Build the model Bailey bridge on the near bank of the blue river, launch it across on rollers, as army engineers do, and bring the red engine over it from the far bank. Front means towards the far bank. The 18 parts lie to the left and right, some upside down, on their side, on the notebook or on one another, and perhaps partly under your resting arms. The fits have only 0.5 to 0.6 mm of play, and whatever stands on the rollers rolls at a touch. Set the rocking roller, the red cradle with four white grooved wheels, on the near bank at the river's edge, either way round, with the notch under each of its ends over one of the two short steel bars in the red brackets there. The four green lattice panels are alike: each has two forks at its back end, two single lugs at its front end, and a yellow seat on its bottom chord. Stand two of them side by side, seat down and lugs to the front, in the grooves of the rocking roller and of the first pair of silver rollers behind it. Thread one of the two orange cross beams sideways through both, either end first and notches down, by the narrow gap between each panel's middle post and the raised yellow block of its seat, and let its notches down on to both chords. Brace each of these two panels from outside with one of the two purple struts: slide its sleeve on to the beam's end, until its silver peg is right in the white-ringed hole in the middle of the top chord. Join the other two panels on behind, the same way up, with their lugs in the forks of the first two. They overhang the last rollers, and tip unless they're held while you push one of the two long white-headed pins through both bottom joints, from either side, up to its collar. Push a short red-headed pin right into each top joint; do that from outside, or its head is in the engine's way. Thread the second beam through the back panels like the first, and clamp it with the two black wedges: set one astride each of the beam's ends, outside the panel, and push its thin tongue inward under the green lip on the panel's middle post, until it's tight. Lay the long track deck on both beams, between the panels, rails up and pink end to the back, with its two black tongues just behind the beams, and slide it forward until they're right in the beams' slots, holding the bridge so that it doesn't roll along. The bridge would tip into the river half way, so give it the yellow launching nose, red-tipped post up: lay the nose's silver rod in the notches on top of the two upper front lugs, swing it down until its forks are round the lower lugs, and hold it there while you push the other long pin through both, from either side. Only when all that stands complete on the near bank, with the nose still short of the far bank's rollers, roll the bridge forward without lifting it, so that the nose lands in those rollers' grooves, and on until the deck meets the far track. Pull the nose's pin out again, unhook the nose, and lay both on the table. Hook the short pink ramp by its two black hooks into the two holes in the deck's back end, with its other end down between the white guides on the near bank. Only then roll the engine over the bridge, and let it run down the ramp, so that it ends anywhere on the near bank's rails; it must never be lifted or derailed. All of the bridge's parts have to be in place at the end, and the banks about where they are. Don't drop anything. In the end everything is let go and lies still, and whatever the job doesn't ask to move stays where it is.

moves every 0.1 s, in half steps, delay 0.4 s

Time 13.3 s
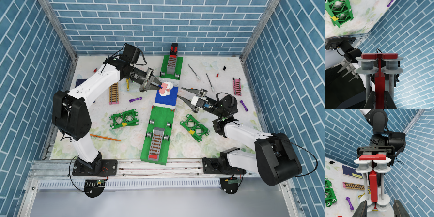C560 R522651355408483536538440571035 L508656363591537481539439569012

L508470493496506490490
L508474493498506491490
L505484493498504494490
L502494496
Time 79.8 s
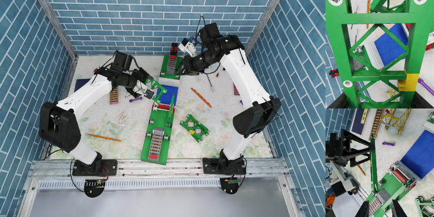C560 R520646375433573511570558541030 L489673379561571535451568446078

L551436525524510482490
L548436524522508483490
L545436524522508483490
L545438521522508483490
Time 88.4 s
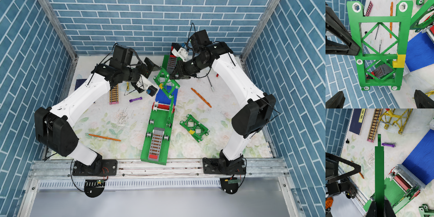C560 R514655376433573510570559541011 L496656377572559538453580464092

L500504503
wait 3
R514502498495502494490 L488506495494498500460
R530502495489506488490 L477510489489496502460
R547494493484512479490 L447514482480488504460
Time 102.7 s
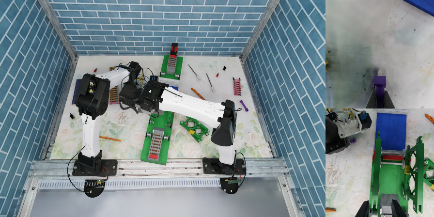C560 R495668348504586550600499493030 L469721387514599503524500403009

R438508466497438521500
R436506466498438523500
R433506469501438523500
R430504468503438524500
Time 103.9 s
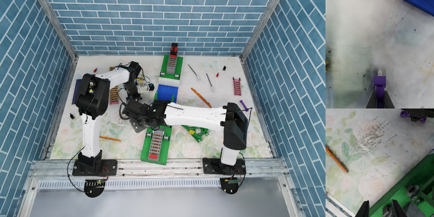C560 R477686336466588533577506563030 L469721388514599503524500403009

R416524467519440531500
R416536467518442530500
R434526473514456525500
R442522473513462524500
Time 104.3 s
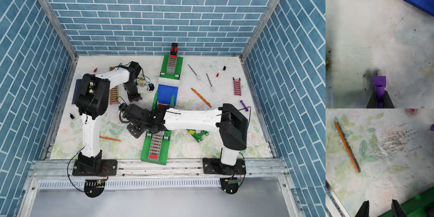C560 R469692332451583528558507581030 L469721388514599503524500403009

R446512475511466522500
R449514475511468522500
R461512476507474518500
R469512477505476514500
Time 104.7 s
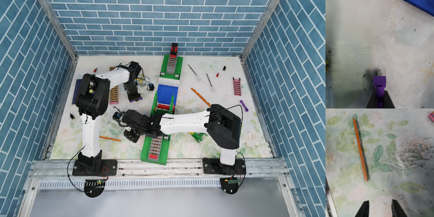C560 R461700330441578522540504591030 L469721388514599503524500403009

R472506480505478514500
R473508481503480513500
R477510480502482511500
R479512479502482511500
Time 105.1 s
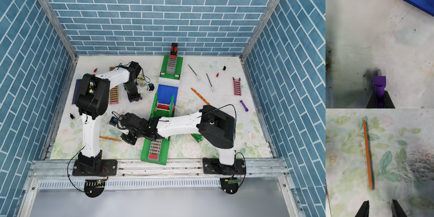C560 R456704328436574520531501595030 L469721388514599503524500403009

R482510479501484510500
R483510480501484510500
R486508481499486508500
R487502482499486508500
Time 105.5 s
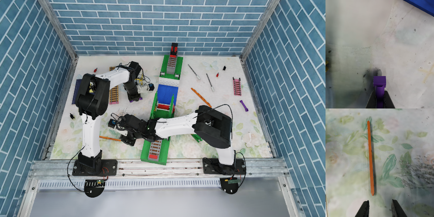C560 R454706328434573519527499596030 L469721388514599503524500403009

R490498482498488510500
R490496482498488510500
R488496484498488510500
R491496484498488510500
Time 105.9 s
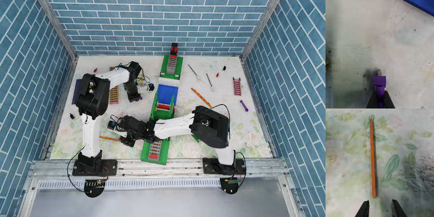C560 R453709327434573518525499597030 L469721388514599503524500403009

R491496487499490508500
R492494491500494506500
R493492495
R496494498
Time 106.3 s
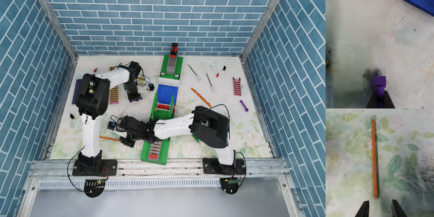C560 R453709326433572517523499597030 L469721388514599503524500403009

hold
hold
hold
R497504503
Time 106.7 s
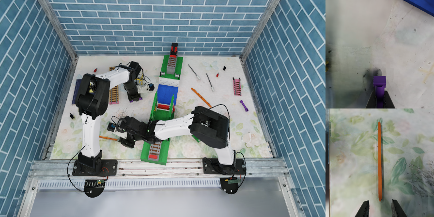C560 R452709325430570514520500598030 L469721388514599503524500403009

R494508502501500502500
R490522504
R486534505
R489530502
R489526502
R487514503
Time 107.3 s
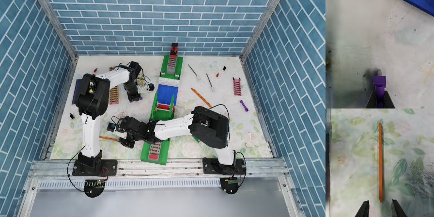C560 R451709325430570514519500598030 L469721388514599503524500403009

R486512505
R488514505
R487514503
R487508503500500500500
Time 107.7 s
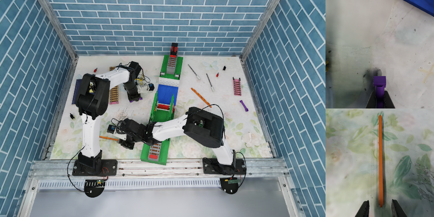C560 R450714325430571513519500598030 L469721388514599503524500403009

R486506505
R486504505
R487502503
R490504504
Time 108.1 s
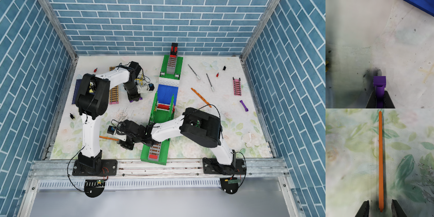C560 R450717325430571513519500598030 L469721388514599503524500403009

R490500504
R490496504
R490494504
R490492504
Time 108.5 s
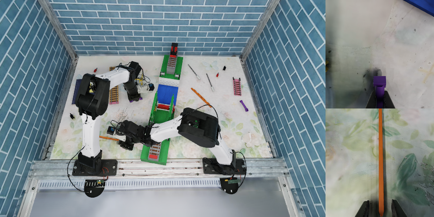C560 R449719325431571513519500598030 L469721388514599503524500403009

R490494504
R494496502
hold
hold
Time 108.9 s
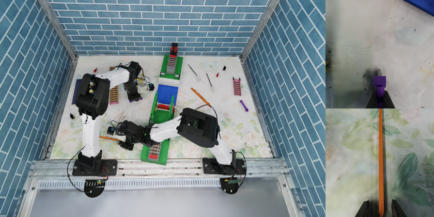C560 R449719325431571513519500598030 L469721388514599503524500403009

hold
R500502500500500500470
R500502500500500500470
R500502500500500500489
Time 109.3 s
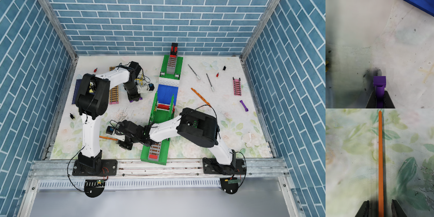C560 R448719325430570513519500598030 L469721388514599503524500403009

R501502502500500500495
R501500502499500498495
R501500502499500498495
R501500502
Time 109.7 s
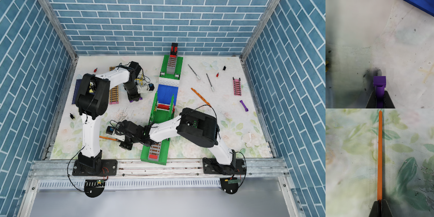C560 R448719325430570513519500598005 L469721388514599503524500403009

hold
hold
hold
hold
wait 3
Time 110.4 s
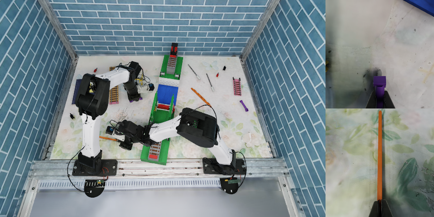C560 R447719325430570513519501598005 L469721388514599503524500403009

R507496499 L496490495
R513490499499500496495 L495482491496500501492
R520468499 L491460489
R524446497 L489440491496502498492
R537424494 L481424490495506494492
R542408493 L470414487494510490492
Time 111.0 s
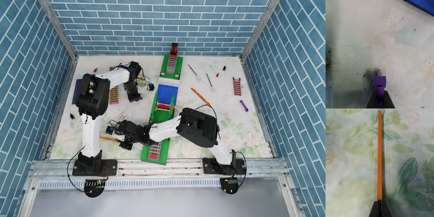C560 R447719325430570513519501598005 L469721387514599503524499403009

R554396492 L449404478490514479492
R570400492 L438402469488520471492
R580412494 L442412461485522465492
R582422497 L456422456487526461492
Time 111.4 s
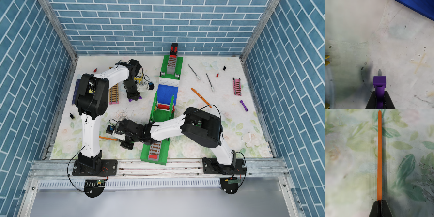C560 R450714324432573512518501598005 L468716386513599499522496403009

R571440496 L476434457490524464492
R574448496 L487440455491524463492
R580450497499498496495 L493438458494524460492
R577454497 L494442463497520463492
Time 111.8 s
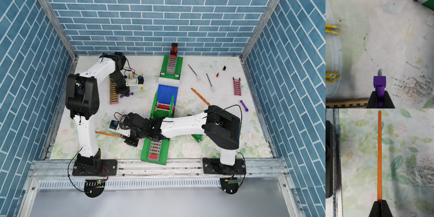C560 R458698324431571512518501598005 L457705385524597492517488402009

R579448500 L497442463500518460492
R584450499 L501446462500518457492
R581462496 L505448461500516460492
R585462497 L510452460500514457492
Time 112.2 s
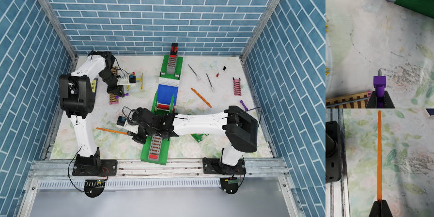C560 R467690324431572512518501598005 L452700381538591484505480402009

R587466499 L513454457502512456492
R584472499 L516458457501510459492
R587472499500496497495 L520458459503508458492
R591476498500494497495 L525458462506508455492
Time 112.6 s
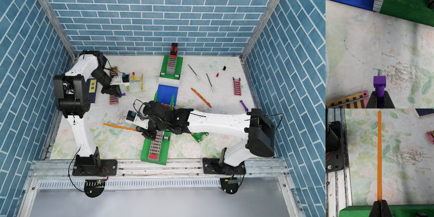C560 R478681325431571512519501598005 L450696378551584480495480402009

R584482496499494496495 L525460465506506458492
R587484496497494497495 L533462468507504457492
R588486495497492497495 L543464470510502454492
R583490494497494497495 L543464473511500458492
